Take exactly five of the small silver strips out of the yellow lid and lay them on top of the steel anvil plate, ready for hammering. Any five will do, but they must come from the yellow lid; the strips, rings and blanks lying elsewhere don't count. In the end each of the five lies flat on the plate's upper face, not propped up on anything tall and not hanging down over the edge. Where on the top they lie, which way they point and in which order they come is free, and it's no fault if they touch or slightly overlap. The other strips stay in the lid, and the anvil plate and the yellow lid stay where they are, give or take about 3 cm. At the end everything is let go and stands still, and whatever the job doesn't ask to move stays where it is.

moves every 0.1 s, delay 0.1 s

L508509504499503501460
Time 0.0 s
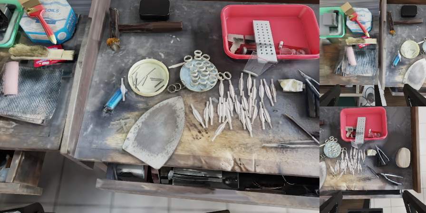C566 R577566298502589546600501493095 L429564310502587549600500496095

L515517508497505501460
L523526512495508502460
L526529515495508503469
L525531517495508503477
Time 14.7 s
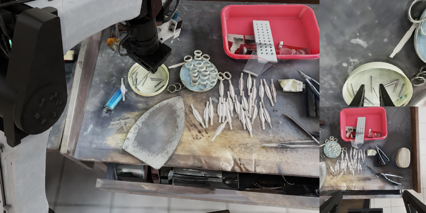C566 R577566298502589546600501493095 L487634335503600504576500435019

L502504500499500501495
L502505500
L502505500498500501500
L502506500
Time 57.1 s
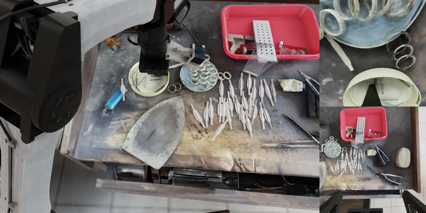C566 R577566298502589546600501493095 L491637334500600501493501400000

L497506507
L496506504
L495506501
L495498500500499500500
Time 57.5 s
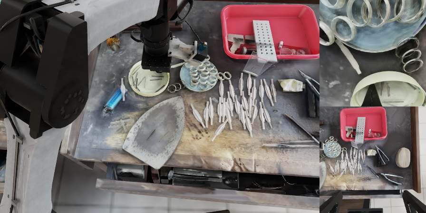C566 R577566298502589546600501493095 L493637336500600501493501400000

L496489502502499499500
L497484502503499498523
L499478502504499498523
L499477502504499498517
L499477501504499498500
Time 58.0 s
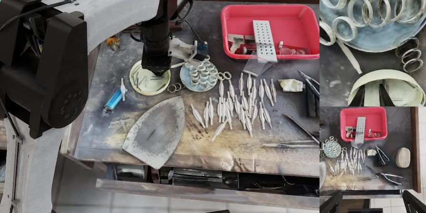C566 R577566298502589546600501493095 L493636336501600501493501400023

L498479501504499498500
L498480501504498498500
L497482501503498498500
L497484501503498498500
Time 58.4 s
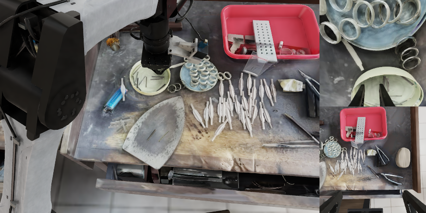C566 R577566298502589546600501493095 L493635337501600503493503400023

L497485500502498499500
L497486500502498499500
L497485500502498499500
L496485500502498499500
L496487500
L496489499
L496491498501498499500
L496493497
L496493497
L496492498
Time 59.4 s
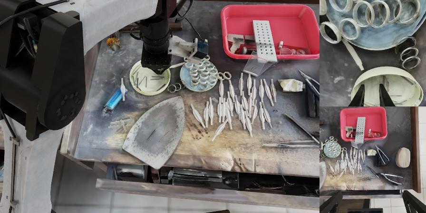C566 R577566298502589546600501493095 L493635337501600502493502400023

L497490499
L497489500
L497489499
L497489499
L497489499
L497489499
L497489499
L497489499
L495487498
L494485496
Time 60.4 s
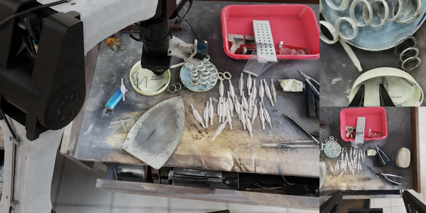C566 R577566298502589546600501493095 L493635336501600502493502400023

L495486497
L497488498
L497491499
L497493498
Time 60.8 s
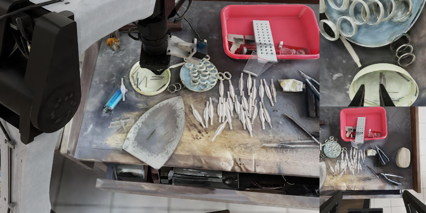C566 R577566298502589546600501493095 L492634336502600503493503400023

L497493498
L498493498
L498492499
L498492499
L498492499
L498492499
L498493499501499499494
L497495498501499500494
L497500497500499500500
L497505497499499501500
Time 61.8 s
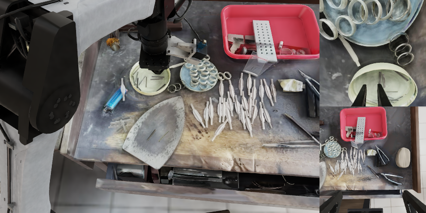C566 R577566298502589546600501493095 L492634335502600503493503400018

L497508497498499501500
L497512497497499502500
L495516495496499502500
L494520493495499503500
L494521492495499503500
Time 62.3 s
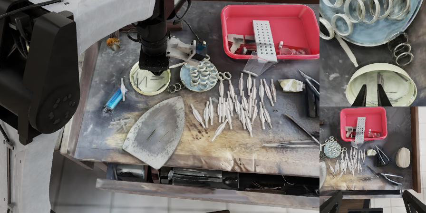C566 R577566298502589546600501493095 L492634335501600502493502400018

L494521491495499503500
L495519493495499503500
L496516495496499502500
L496514496497499502489
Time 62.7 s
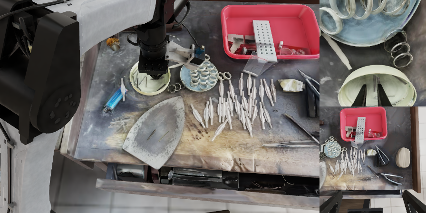C566 R577566298502589546600501493095 L491636333500600500493500400018

L496513496497499502489
L497513496497499502500
L497513497497499502500
L496513497497499502500
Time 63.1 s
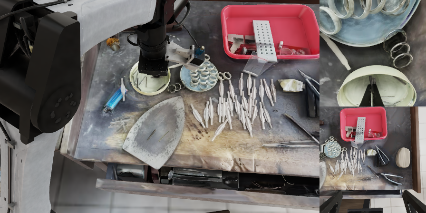C566 R577566298502589546600501493095 L491637333500600500493500400004

L496513497497499502500
L499501501500499500500
L501489505503499499500
L503480507505499497500
L504472509507499496500
L504472509507499496520
L503476509506499497520
L502484507504499498512
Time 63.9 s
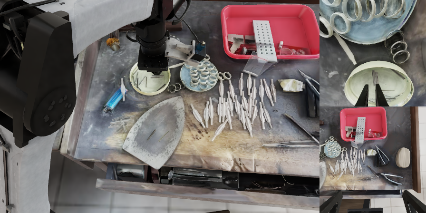C566 R577566298502589546600501493095 L492632334502600503493504400018

L501491504
L500492502
L500492503
L499493503
L499493503
L500492503
L500492502
L500497502500499500493
L499501501499499500493
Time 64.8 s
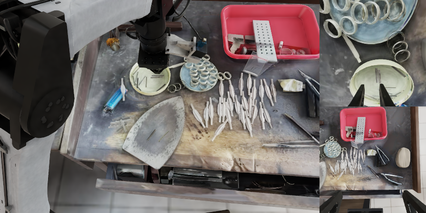C566 R577566298502589546600501493095 L492631335503600505493505400023

L498506500498499501495
L498512498497499502500
L497517497495499503500
L497522496494499503500
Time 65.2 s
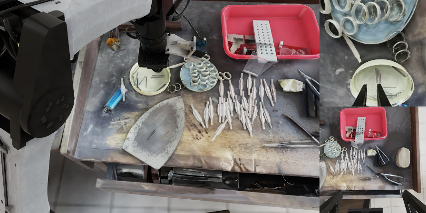C566 R577566298502589546600501493095 L492631335503600505493505400017

L496526496494499504500
L496524495494499504500
L496520496495499503500
L496517497495499503500
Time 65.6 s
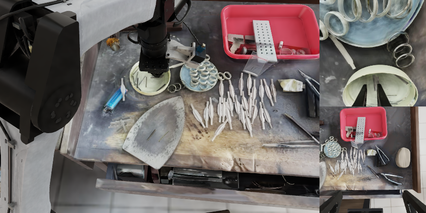C566 R577566298502589546600501493095 L491636334500600501493501400017

L497514497496499502500
L497513497496499502500
L497513497497499502521
L497513497497499502521
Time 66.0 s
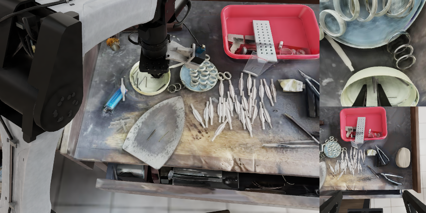C566 R577566298502589546600501493095 L491637334500600500493500400021

L497513496496499502512
L496513496496499502500
L496513496496499502500
L497513496496499502500
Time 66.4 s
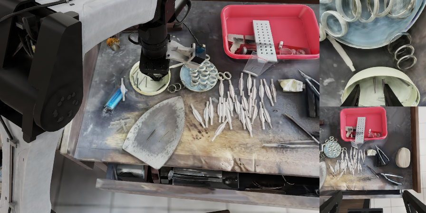C566 R577566298502589546600501493095 L492637334500600501493501400037

L498501499499499501500
L500489501502499499500
L501481503504499498500
L501472505506499497500
L501473504505499497487
L500479503504499498487
L499488501502499499492
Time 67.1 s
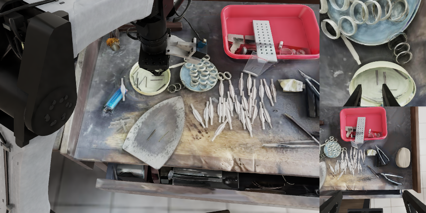C566 R577566298502589546600501493095 L492632335503600505493505400028

L498493501
L498493501
L499493500
L499493500
L499493500
L498493501
L499493501
L498498500500499500494
L498503499499499501494
L497507498498499501500
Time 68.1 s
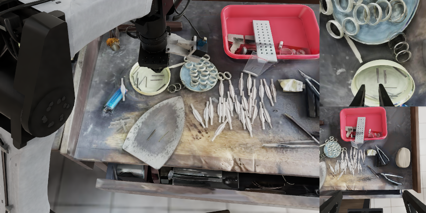C566 R577566298502589546600501493095 L492631335503600505493505400019

L497512497497499502500
L496517496495499503500
L496522495494499504500
L495526494493499504500
L495526494493499504500
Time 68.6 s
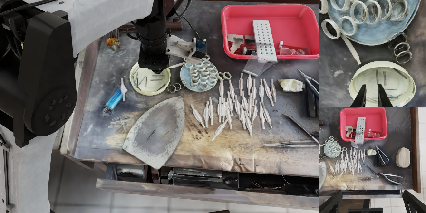C566 R577566298502589546600501493095 L492634335502600503493503400019

L495522494494499504500
L494520493495499503500
L494519492495499503500
L493519491495499503500
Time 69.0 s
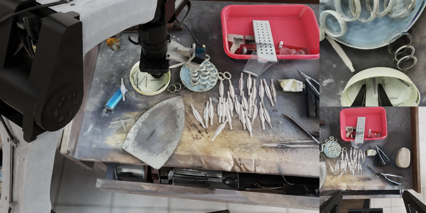C566 R577566298502589546600501493095 L492637334500600500493500400019

L493518490495499503500
L492518490495499503500
L493518490495499503482
L493518490495499503482
L493518491495499503494
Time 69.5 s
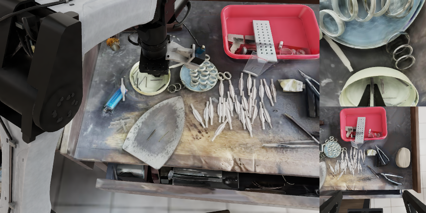C566 R577566298502589546600501493095 L491637334500600500493500400005

L493518491495499503500
L493518491495499503500
L494518491495499503500
L496502496497499502498
L499486502498499501498
L499475501499499501498
L500466501501499500498
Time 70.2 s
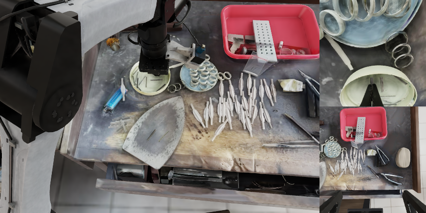C566 R577566298502589546600501493095 L492635334501600501493501400003

L497471492
L495472486
L496475490
L498480495
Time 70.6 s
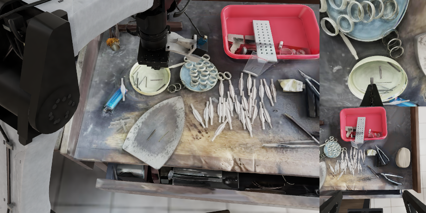C566 R577566298502589546600501493095 L491628334500600500493500400003

L499487498
L500491498
L500492498
L500492499
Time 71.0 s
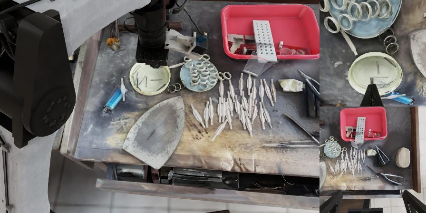C566 R577566298502589546600501493095 L491626333500600500493500400003

L500492499
L500492499
L502492489
L505491478500498500498
L507493464500497500498
L509494459501496500498
L509497463502495499498
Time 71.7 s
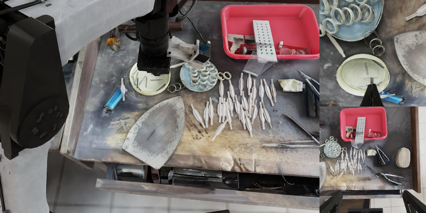C566 R577566298502589546600501493095 L492625325499600498493498400003

L510500466503494498498
L510504466503494498498
L509506467502494499498
L510506471502494499498
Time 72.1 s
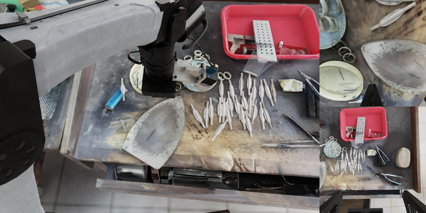C566 R577566298502589546600501493095 L495626311499600498494498400003

L509506477503494498498
L506507480502494498498
L505504486502495498498
L505504491502496498498
